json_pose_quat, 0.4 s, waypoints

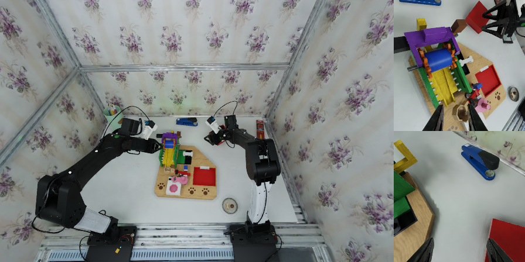R 493 -139 102, 47 61 -63, 75 -66 -7, 63. L 351 125 196, 37 -59 -72, -43 -79 43, 29. Camera -127 -60 887, 64 -1 -77, -1 -100 0
{"right": {"position": [0.493, -0.139, 0.102], "rotation": [0.206, -0.829, -0.360, -0.375], "gripper": 0.063}, "left": {"position": [0.351, 0.125, 0.196], "rotation": [0.280, 0.913, -0.159, 0.253], "gripper": 0.029}}

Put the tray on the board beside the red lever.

{"right": {"position": [0.478, -0.245, 0.092], "rotation": [-0.007, -0.918, -0.272, -0.287], "gripper": 0.062}, "left": {"position": [0.351, 0.125, 0.195], "rotation": [0.278, 0.913, -0.160, 0.253], "gripper": 0.030}}
